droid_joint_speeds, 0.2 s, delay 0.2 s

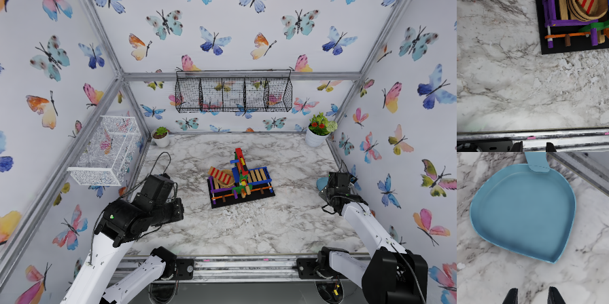R joints -7 64 36 -29 20 37, 263 -394 97, 46 -40 -79, -74 -66 -10, 23. L joints -29 48 73 -86 1 -37, 137 232 261, 43 -23 -87, 8 -95 29, 18. Camera -117 68 881, 63 0 -78, -1 -100 0

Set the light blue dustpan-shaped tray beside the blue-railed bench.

[-0.12, 0.04, -0.24, 0.36, 0.04, 0.08, 0.77, 0.00, 0.00, 0.00, 0.00, 0.00, 0.00, 0.81]
